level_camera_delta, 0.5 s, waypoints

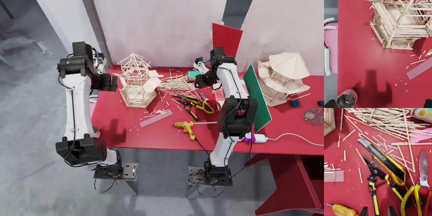R 196 657 601, -30 89 34, 90 15 41, 23. L -248 544 491, 4 87 49, 100 -1 -7, 95. Camera 849, 0 82 57, 100 0 0

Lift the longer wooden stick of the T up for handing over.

R368629615515443521499
